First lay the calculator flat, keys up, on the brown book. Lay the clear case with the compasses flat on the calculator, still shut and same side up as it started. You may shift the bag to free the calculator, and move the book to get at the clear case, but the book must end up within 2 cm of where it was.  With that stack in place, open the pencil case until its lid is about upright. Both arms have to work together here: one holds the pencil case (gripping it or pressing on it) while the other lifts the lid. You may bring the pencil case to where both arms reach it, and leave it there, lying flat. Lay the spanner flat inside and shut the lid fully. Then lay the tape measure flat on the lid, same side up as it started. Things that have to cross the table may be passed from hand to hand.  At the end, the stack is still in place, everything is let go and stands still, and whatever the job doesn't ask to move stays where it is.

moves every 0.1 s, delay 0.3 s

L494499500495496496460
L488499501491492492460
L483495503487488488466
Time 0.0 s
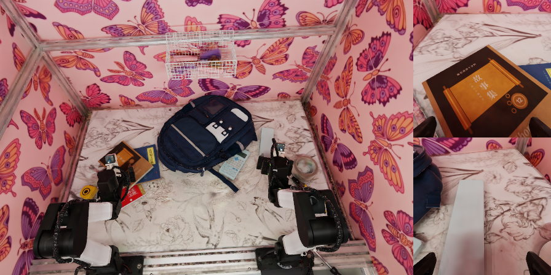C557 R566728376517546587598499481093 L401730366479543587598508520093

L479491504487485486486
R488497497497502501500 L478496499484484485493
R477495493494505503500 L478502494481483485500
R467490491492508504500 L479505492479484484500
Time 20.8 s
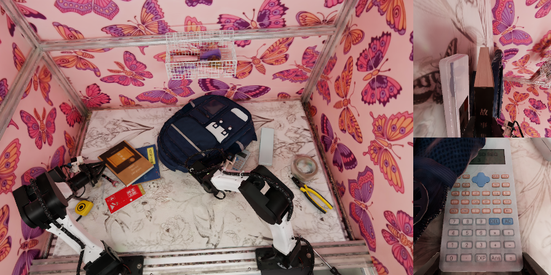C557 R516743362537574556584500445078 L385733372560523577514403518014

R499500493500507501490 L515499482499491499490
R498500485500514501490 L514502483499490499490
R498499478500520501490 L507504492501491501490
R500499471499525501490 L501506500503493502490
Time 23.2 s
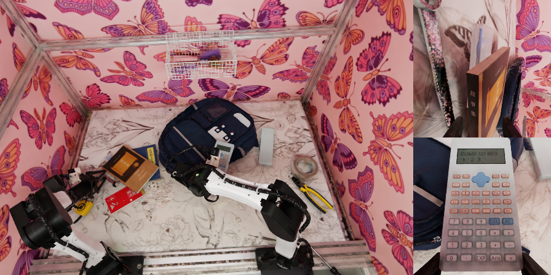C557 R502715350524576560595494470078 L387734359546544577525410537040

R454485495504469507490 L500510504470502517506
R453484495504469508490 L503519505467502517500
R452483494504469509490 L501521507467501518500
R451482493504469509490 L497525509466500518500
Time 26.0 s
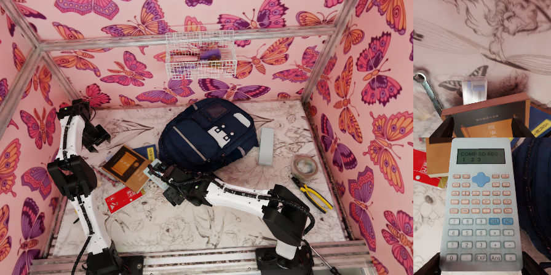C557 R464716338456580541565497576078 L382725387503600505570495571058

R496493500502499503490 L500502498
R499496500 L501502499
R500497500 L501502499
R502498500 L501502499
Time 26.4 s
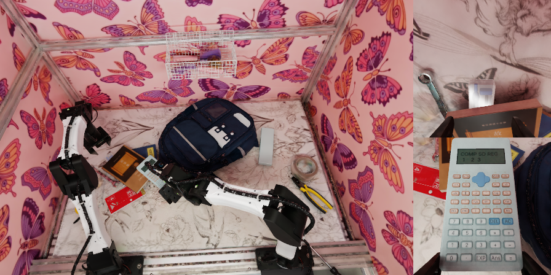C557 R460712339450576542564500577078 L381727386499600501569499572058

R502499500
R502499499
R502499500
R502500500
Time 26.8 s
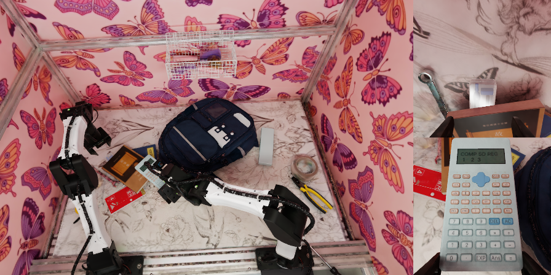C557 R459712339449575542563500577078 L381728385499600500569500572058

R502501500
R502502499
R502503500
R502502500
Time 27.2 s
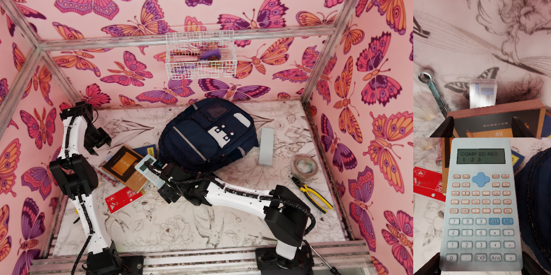C557 R459711339448574543563500577078 L381728385500600500569500572058

R502503500 L499512502501502500500
R502503500 L498522503500503500500
R502502500 L498521503500503500500
R502503500 L497516507503503501500
R502502500 L497517506503503501500
R502502500 L498516503502503500500
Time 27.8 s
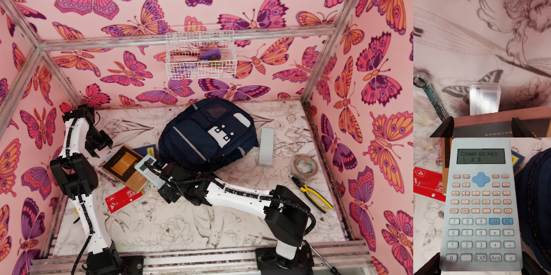C557 R459711339448574543563500577078 L381733384500600498570501572058

L498510504503502501500
L498507505503501501500
L498506504
L498501504503501501500
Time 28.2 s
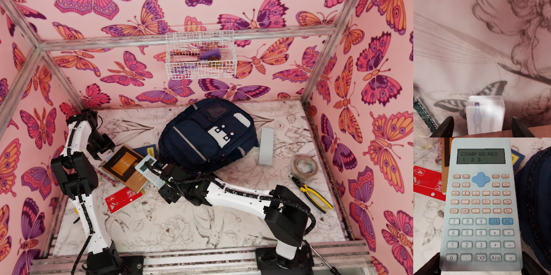C557 R459711338449574543563500577078 L381739384500600498571501570058

L499501503
L500502501
L500502502
L500501503
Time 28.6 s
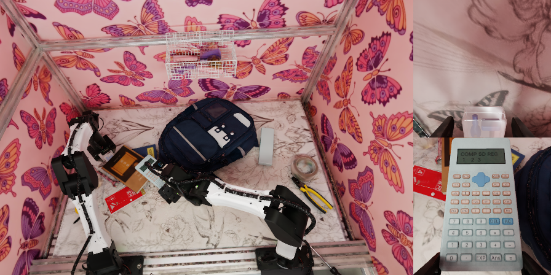C557 R459711338449574543563500577078 L381742384500600499571501570058

L500499503
L500499502
hold
hold
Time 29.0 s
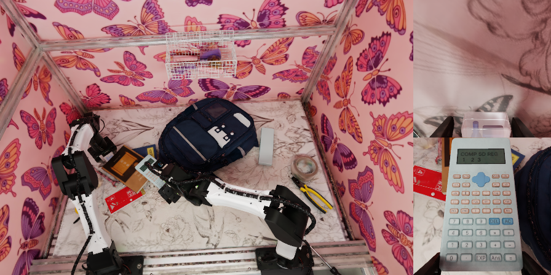C557 R459711338449574543563500577078 L381744384500600498571501570058

hold
hold
hold
hold
hold
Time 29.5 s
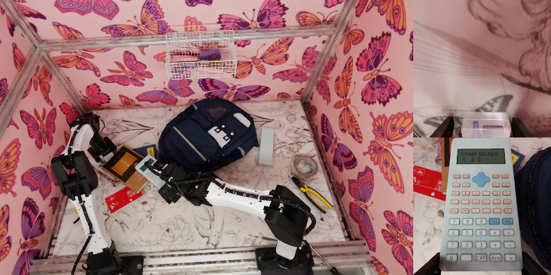C557 R459711338449574543563500577078 L381744384500600499572501570058

hold
hold
L501499501500500500495
L501499501500500500495
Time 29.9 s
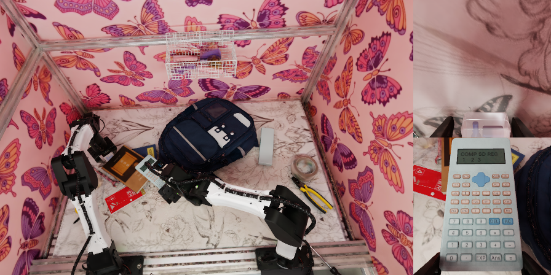C557 R460711338449575543563500577078 L381744384500600499572501569058

L500499500500500500492
L499499499500500500492
L499499499500500500492
L499499499500500499492
L499499499500500499492
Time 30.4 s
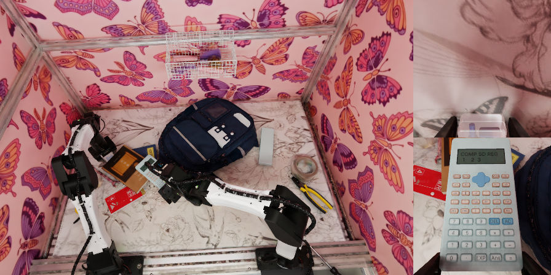C557 R460711338449575543563499577078 L381744385499600501572500569049

L499499499500500500492
L500499499499500500492
L500499499499500500495
L499499499500499500495
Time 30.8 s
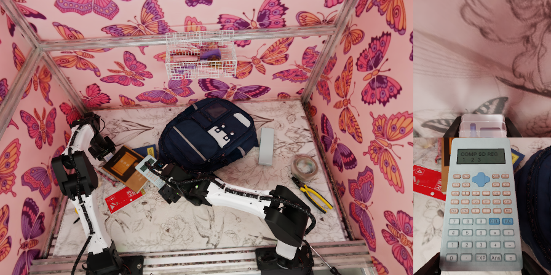C557 R460711338449575543563499577078 L381744385499600501572500569040

L496499503500499500506
L492499507
L494499508
L492499509
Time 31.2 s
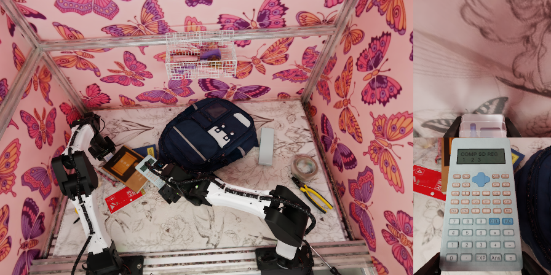C557 R460711338449575543563499577078 L381744385499600501572500569040

L491499506
L489500506
L491500503
L491500502
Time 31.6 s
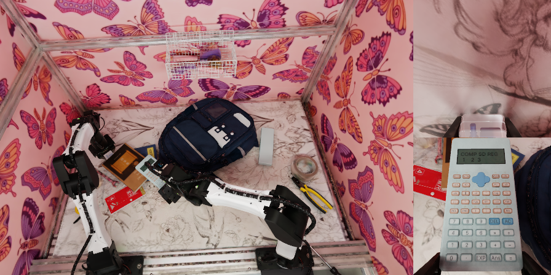C557 R460711338449575543563499577078 L380744388499600502573500568040

L491500502
L491500504
L490500504
L492500502
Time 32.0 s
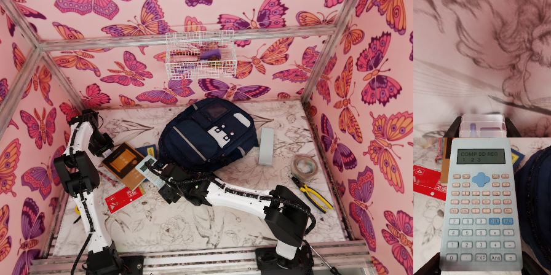C557 R460711338449575543563499577078 L378744390499600502573500569040

L494500500
L496500498
L496500498
L496500498
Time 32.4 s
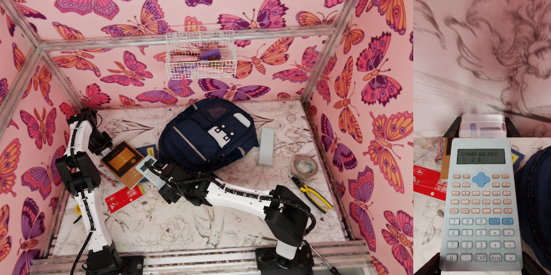C557 R460711338449575543563499577078 L377744391499600502573500569040

L496500498
L497500498
L498500499
hold
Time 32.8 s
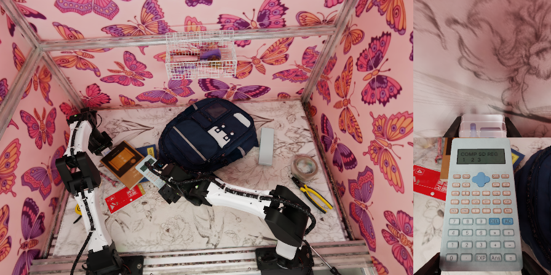C557 R460711338449575543563499577078 L377744391499600501573500569040

hold
hold
hold
R488501507
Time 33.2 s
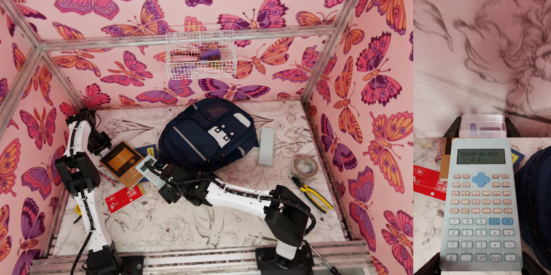C557 R460711338449575543563499577078 L376744391499600501572500569040

R477502514499500500490
R465504521
R458507524
R459512523498500499490
R460512523497500499490
R461512523497500499490
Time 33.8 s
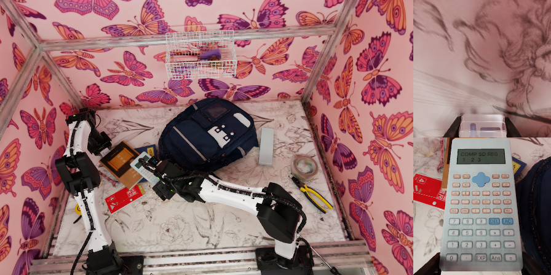C557 R453710342448574543563500577078 L376744391499600501572500569040

R462514523497500499490
R464520521497500499490
R465527519496500498490
R468535517496500498490
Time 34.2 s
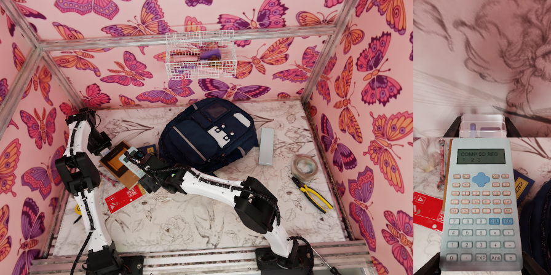C557 R439712349448574543564500577078 L376744391499600501572500569040

R470539517496499498490
R474542515496499498490
R476539513497499499490
R483530508
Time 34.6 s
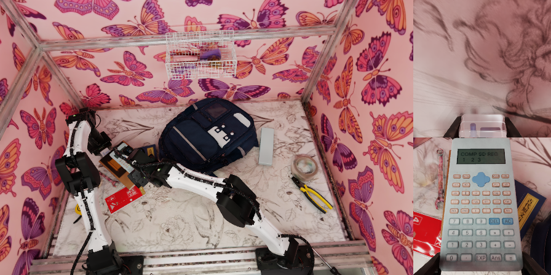C557 R428717355448574543564500577078 L376744391499600501572500569040

R487528504
R490525503
R491521502
R491521502
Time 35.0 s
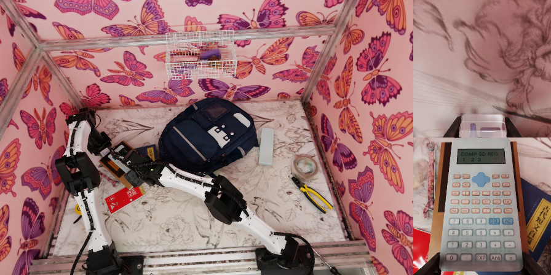C557 R422727359450575543564499577078 L376744391499600501572500569040

R491520502
R491520502499499503490
R492521501
R495525500
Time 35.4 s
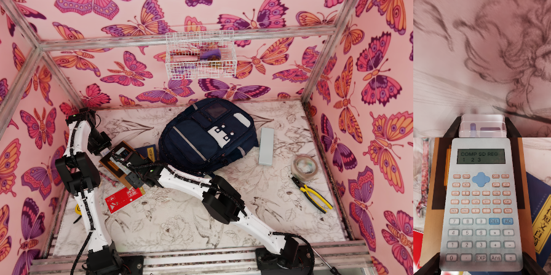C557 R422731359451576542564499577078 L376744391499600501572500569040

R497526499
R498527498
R498523498
R498518498
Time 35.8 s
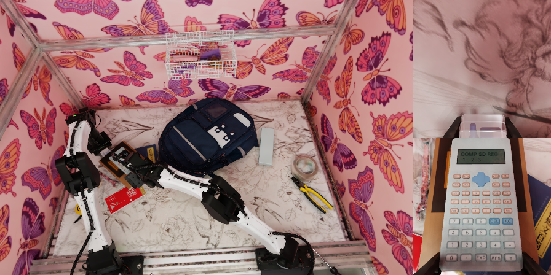C557 R421732360450576543564499577078 L376744391499600501572500569040

R500515497
R501514496497499499490
R502513496496499498490
R502513496496499498490
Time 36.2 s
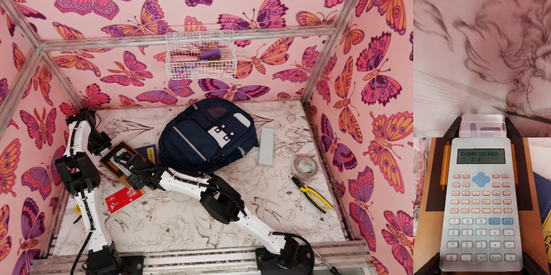C557 R420736360448574543564500577078 L376744391499600501572500569040

R502513496496499498490
R502513496497499498490
R503512497497499498490
R503512497497499498490
R502512496497500498490
R502512496498500498490
R502511496498500497490
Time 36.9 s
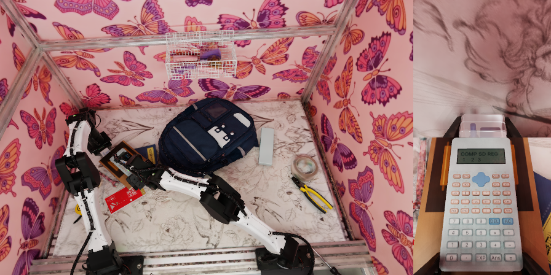C557 R420736360448574543564501577078 L376744391499600501572500569040

R503511497498500497490
R503511498498500498490
R503511498498500498490
R503510497498500498490
R502510497498500497490
R503510497
R503510498
R504509498
R504508498
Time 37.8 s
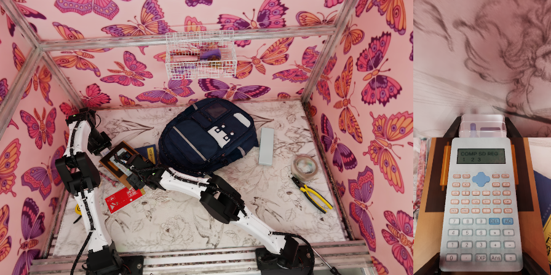C557 R420736360448574543564501577078 L376744391499600501572500569040

R504508498
R504508498
R504508498
R504508498
R503507498
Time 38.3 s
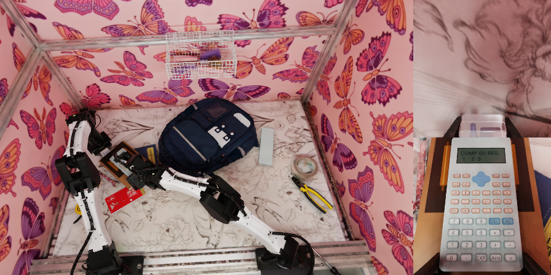C557 R420736360448574542564501577078 L376744391499600501572500569040

R503507498
R503507499
R503507499
R503506499
R503506498
R503506498
R503506498
R503507499
R503506499
R503506499
R504510497
R505513496
R506513497
R506513497
R506513497
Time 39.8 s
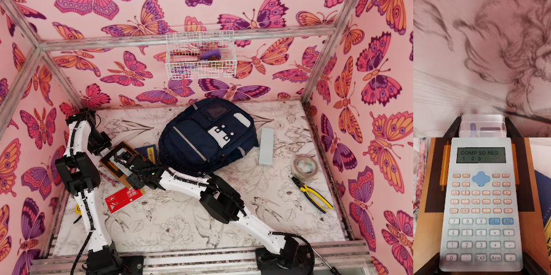C557 R420736360448574542564501577078 L376744391499600501572500569039

R505513497
R506513497 L490500508504500504500
R506513497 L481499517508500507500
R505513497 L472499526513500511500
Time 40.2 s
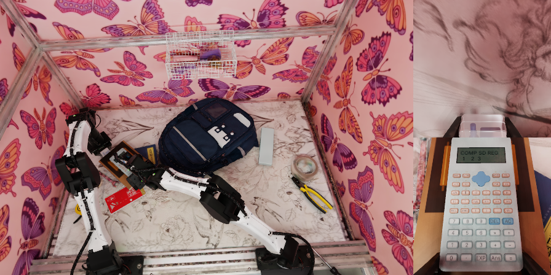C557 R420736360447573543564502577078 L376744391499600501572500569040

R505513497 L464498533516500514500
R505513497 L464498533516500514500
R506513497 L458496537518499516500
R506513497 L459497533517499516500
R506513497 L462497531516499515500
R505513496 L467497527513499513500
R505513496 L467497526513499512500
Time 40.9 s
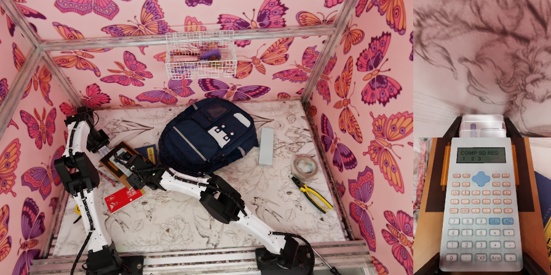C557 R420736360447573543564501577078 L371744396492599509573499569040

R506513496498500498490 L469498524511499510500
R506513497 L471499522510499509500
R506513497498500498490 L473499520508499509500
R505513496498500497490 L474500520508499508500
